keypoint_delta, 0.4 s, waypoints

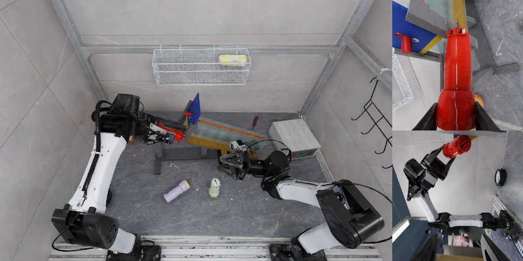R 90 636 367, -99 -10 5, -11 99 -6, 55. L -148 583 482, 34 76 56, -31 65 -70, 45. Camera 896, 0 77 63, 100 0 0

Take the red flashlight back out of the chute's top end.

R500499500501496507500505503 L530540410571414559539463488
